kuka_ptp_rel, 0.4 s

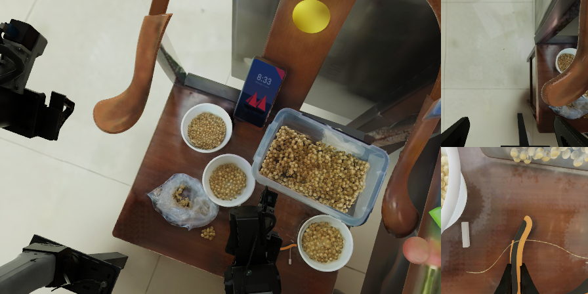R joints 25 66 25 -27 12 21, 217 -146 17, 41 -3 -91, 3 -100 5, 10. L joints 14 77 98 -83 6 12, 276 260 307, 49 0 -87, 0 -100 0, 92. Camera 165 -81 871, 23 8 -97, 34 -94 0

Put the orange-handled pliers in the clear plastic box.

R: PTP_REL {A1 0.28, A2 -0.18, A3 -0.17, A4 0.05, A5 0.26, A6 0.17}
R: GRIP(2.2)
